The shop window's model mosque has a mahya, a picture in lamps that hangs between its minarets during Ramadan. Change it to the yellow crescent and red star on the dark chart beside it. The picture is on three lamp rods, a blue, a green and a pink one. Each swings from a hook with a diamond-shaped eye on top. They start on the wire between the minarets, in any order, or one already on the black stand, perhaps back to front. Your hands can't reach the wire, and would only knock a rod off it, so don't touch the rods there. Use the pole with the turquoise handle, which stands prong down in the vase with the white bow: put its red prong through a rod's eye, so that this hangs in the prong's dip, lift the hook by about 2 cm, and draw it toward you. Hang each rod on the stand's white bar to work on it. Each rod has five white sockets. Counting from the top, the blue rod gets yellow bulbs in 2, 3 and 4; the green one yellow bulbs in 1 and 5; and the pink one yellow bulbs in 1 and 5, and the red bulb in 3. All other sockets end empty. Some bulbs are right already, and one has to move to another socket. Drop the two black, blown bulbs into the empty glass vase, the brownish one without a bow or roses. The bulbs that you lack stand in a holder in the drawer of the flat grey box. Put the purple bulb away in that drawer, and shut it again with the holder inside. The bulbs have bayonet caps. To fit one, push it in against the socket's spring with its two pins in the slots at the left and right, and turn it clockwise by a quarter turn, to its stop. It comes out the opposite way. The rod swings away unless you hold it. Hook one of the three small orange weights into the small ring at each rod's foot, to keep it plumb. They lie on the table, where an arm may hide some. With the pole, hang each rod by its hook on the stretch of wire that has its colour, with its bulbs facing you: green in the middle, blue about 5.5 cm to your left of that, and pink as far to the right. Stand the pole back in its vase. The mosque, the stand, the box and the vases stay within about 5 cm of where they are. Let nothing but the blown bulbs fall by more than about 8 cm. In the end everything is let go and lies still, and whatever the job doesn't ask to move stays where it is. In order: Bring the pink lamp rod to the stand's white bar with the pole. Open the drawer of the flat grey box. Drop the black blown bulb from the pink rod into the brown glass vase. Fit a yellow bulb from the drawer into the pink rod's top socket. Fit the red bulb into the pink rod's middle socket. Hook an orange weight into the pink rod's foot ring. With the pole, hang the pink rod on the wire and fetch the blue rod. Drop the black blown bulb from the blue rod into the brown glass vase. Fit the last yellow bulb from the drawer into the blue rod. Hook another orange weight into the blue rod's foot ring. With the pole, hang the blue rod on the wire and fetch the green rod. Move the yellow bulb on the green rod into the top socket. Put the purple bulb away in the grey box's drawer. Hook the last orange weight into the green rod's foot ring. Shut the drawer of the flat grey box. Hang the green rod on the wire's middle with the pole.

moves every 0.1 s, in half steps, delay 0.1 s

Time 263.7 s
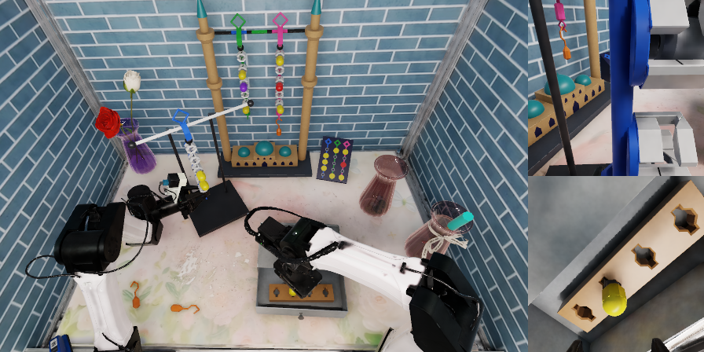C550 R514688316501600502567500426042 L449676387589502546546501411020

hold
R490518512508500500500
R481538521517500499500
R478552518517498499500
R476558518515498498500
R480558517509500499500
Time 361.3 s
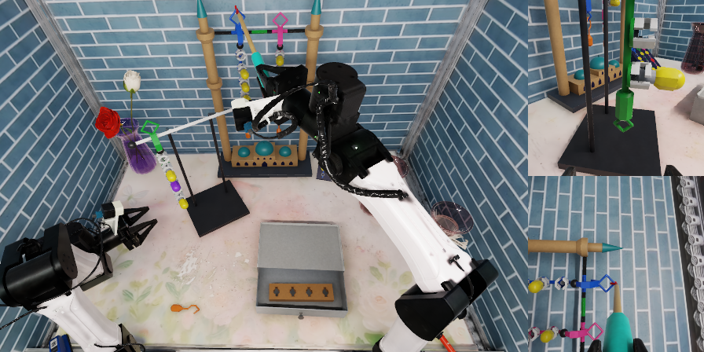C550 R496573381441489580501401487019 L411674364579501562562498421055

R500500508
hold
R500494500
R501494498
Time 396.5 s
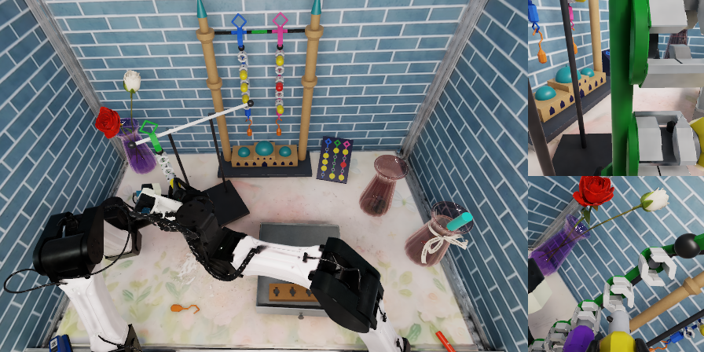C550 R440638362452501588558425533021 L433676378589501546546501411019

R522456454483512493490
R509412471490510505490
R500390487494508513490
R497412510497506511490
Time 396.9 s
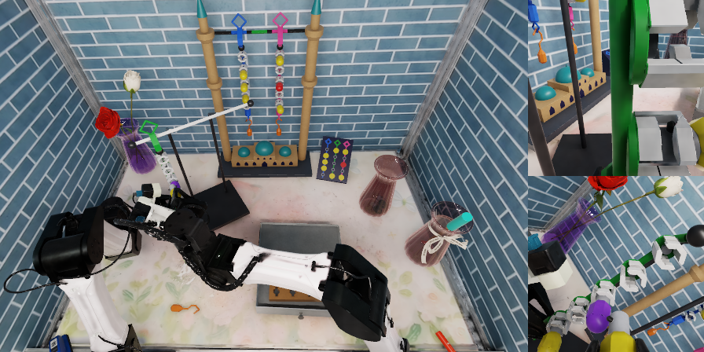C550 R440636356455509589556425536021 L433676378589501546546501411019

R496450520496504505490
R492484525
R489508522495502494490
R488520526495502494490
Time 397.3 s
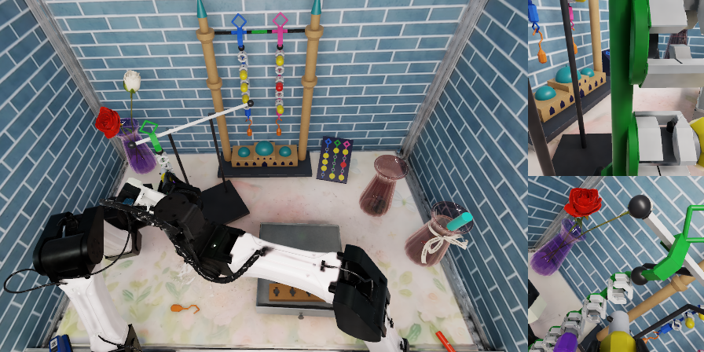C550 R439623356456505589562429535021 L433676378589501546546501411019

R487526529495502494490
R485522529495502496490
R485516529
R486512527498502499490
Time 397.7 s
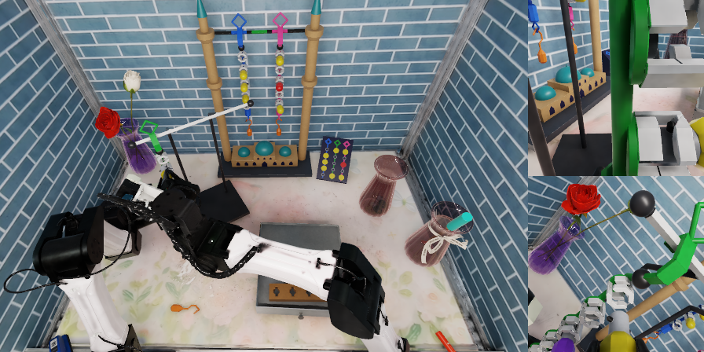C550 R439624359457506590561429534021 L433676378589501546546501411019

R487512521
R488516517
R490516514
R492512512
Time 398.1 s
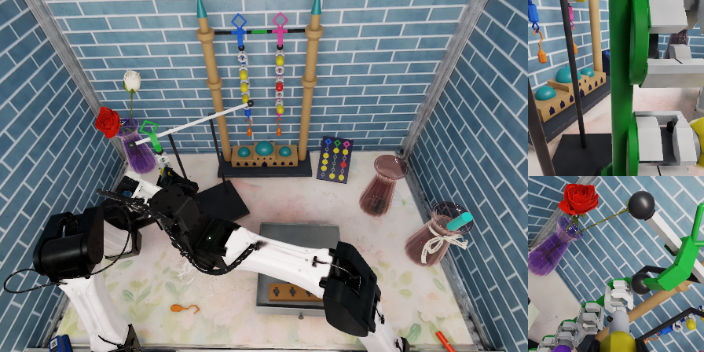C550 R438624361458506590562429534021 L433676378589501546546501411019

R492512512
R492512512
R493512510
R496512507
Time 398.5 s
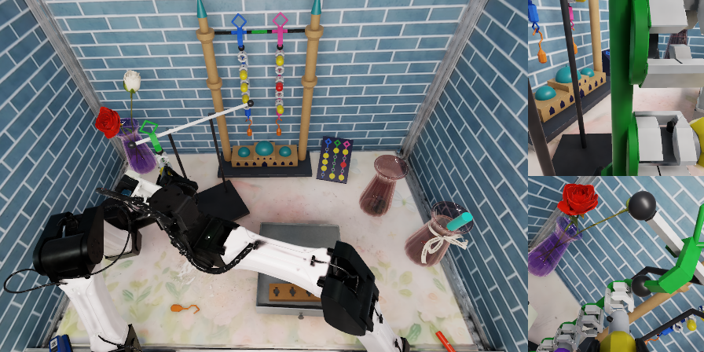C550 R437624362458506591562429533021 L433676378589501546546501411019

R498508501
hold
hold
hold
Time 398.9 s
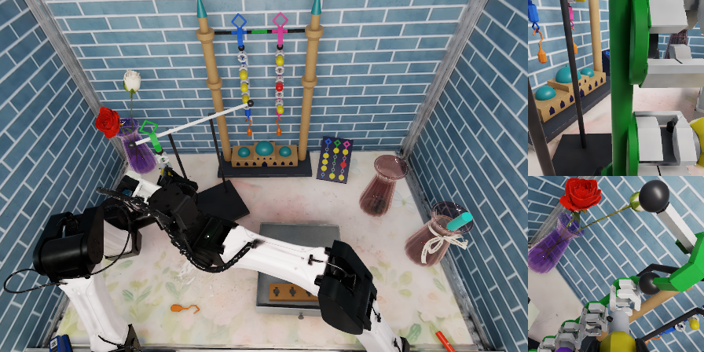C550 R437626362458507591561429534021 L433676378589501546546501411019

R504498507
R510498514500502500490
R509498513
R505498510500500500490
R499498504500496500490
R497498503
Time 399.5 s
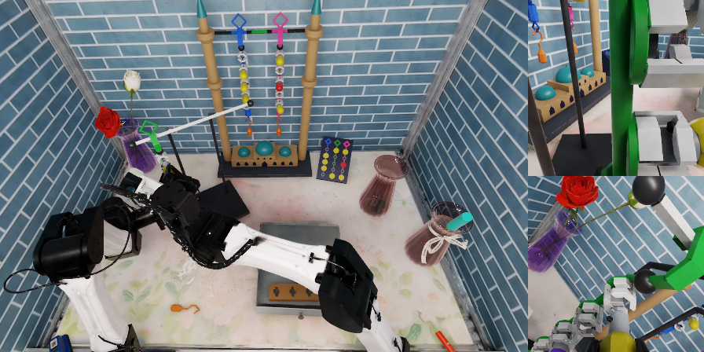C550 R438626364458507591561429534021 L433676378589501546546501411019

R496498505500494500490
R498498508500494500490
R497498510500492500490
R498498508500492500490
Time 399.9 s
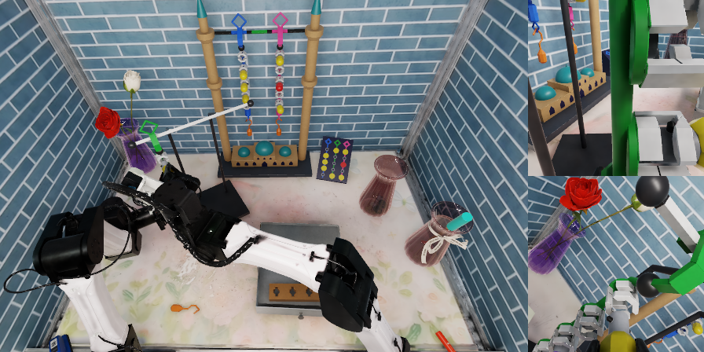C550 R438626365456508589560429536021 L433676378589501546546501411019

R496498507500492500490
R496498505500492500490
R494498505499492502490
R496496505499492502490
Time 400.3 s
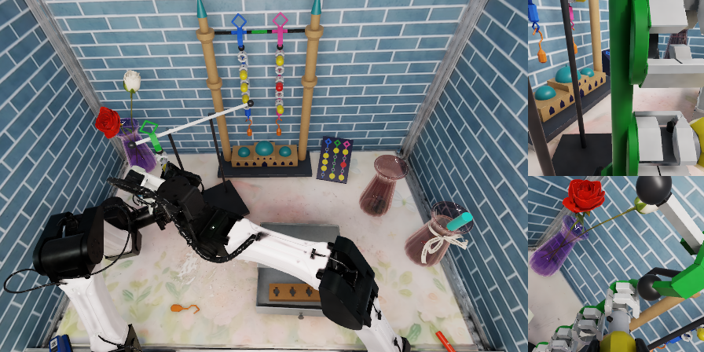C550 R437626366453508588559429538021 L433676378589501546546500411019

R496498507499492502490
R498498508500492500490
R498496508500492500490
R498498508500492500490
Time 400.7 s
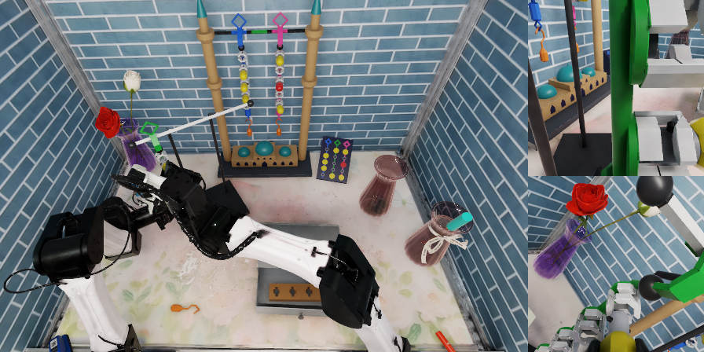C550 R437626367450508586558430541021 L433676379588501547547499412019

R498498508500492500490
R498500508500492500490 L503500497
R501500511500494500490 L503502497
R503500511 L504502495
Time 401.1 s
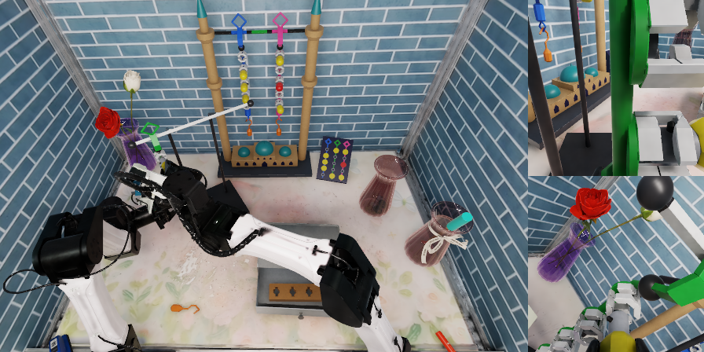C550 R436626368447509584557430543021 L432676379588501548548499412019

R503500511 L504502493
R505502512500496500490 L504502493
R505502512 L504502493
R505502510 L504502493
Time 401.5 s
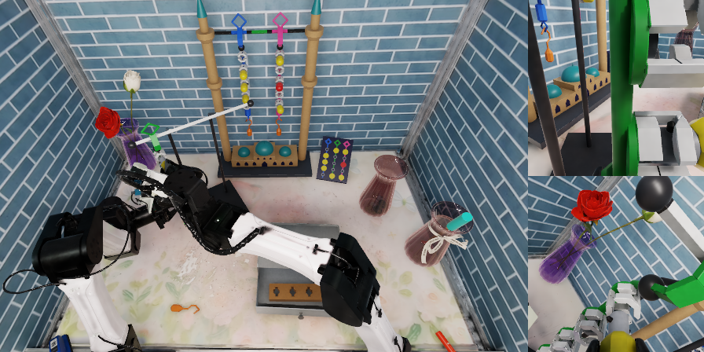C550 R436626368446509584557430544021 L432676380587500549549499413019

R505502510 L506502494
R505502510 L506504494
R505502510 L506504494
R505502510 L504502493
R506502508 L504504493
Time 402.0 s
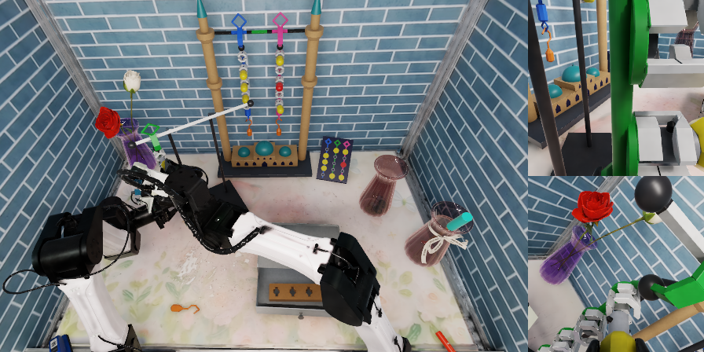C550 R436626368445508583556430544021 L431676380587500549549499413019

R506502508 L504504493
R506502508 L504504493
R506502508 L504504493
R506502508 L504502493
R506502508 L504502493
R506502508 L504502493
R516500501500504500490 L504502493
R529498494500506500490 L504502493
R538500491501516498490 L504504495
R546500487503526497490 L504502495
R535498488503528497490
R526496489505526497490
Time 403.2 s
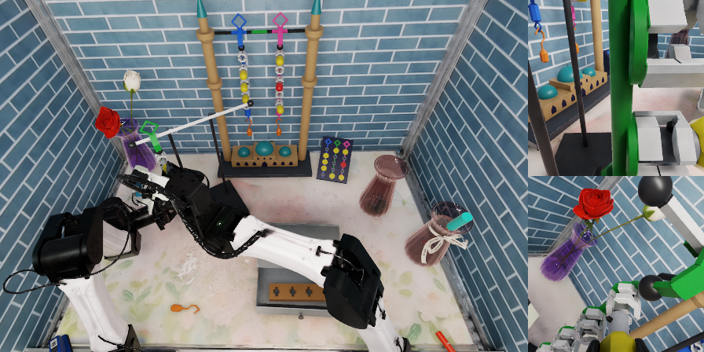C550 R437626366447509584557430543021 L432676378588501547547501411019

R519494491503522497490 L496500505
R513494491504520499490 L494500506496496499490
R505496489504516499490 L493502508496494499490
R503494490504514499490 L493502508494494498490
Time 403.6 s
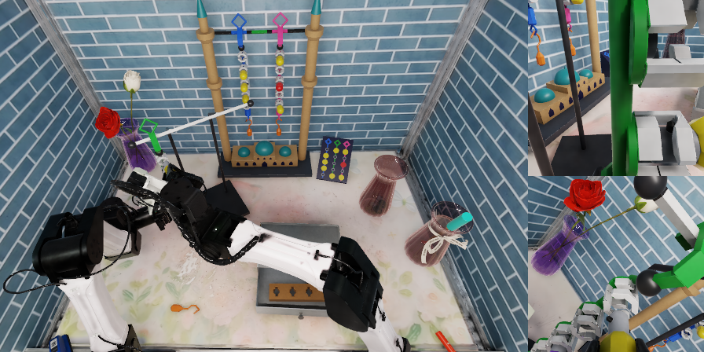C550 R439626365453508588560429538021 L433676378589500545545502411019

R497494491504512499490 L493502508494494498490
R490494486504510499490 L496502507494496498490
R489494488504506499490 L496502507494496498490
R493494489 L496502507494496498490
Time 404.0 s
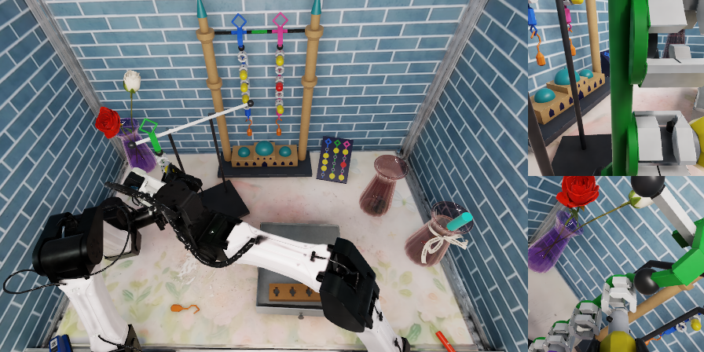C550 R438626365457507590561429535021 L433676378589500545545503411019

R499496491 L496502507494496498490
R499494491 L496502507494496498490
R499494491 L496502507494496498490
R499494491 L496502507494496498490
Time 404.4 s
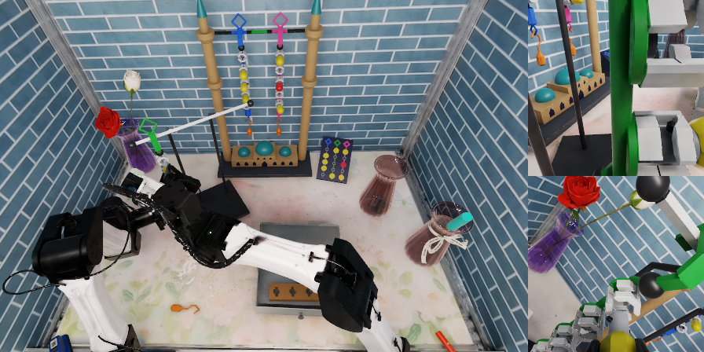C550 R438626364458507590561429535021 L433676378589501546546503411019

R499494491 L496502505494496498490
R498494493 L496502505
R499494498 L497500503
R500496500
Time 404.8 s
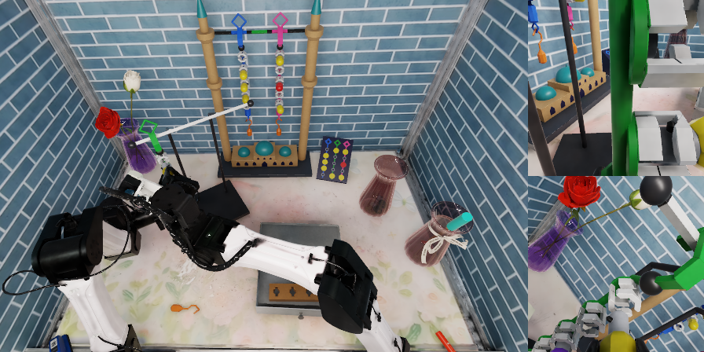C550 R438626363459507591561428533021 L433676378589501546546501411019

hold
hold
hold
hold
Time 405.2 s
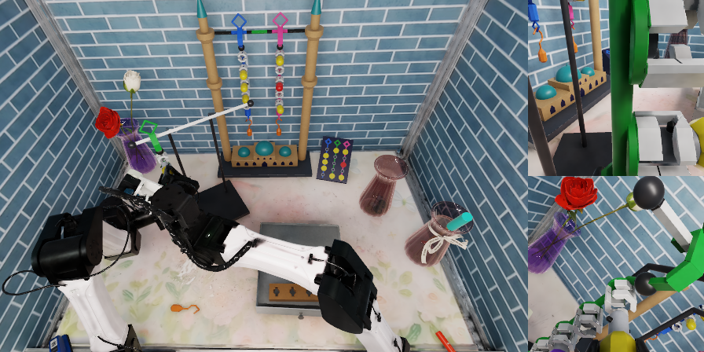C550 R438625363459506591562428532021 L433676378589501547546501411019

hold
R499500502
R500498500
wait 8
R503502505499500502490
R506502508
R502502507
R498502501
R497502503499496502490
R496502505499494502490
R495502509499492502490
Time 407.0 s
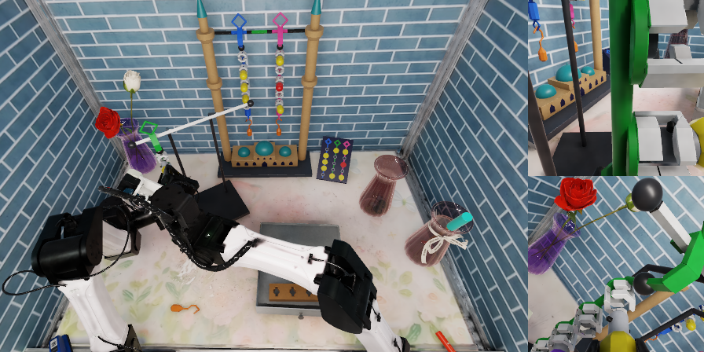C550 R438625363459506591562428533021 L433676378588501547547500412019

R497502511499492502490
R498502512498492501490
R498502512498492501490
R497502510499492502490
